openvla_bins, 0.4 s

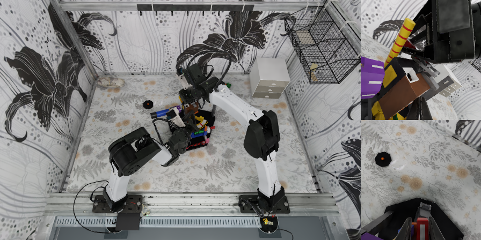R 24 -119 922, -31 -2 95, 84 -47 27, 23. L 52 -31 896, 32 -82 48, 66 -17 -73, 0. Camera 903, -1 -52 -86

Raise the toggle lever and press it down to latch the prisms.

127 128 128 128 128 128 68 130 128 127 128 130 130 0
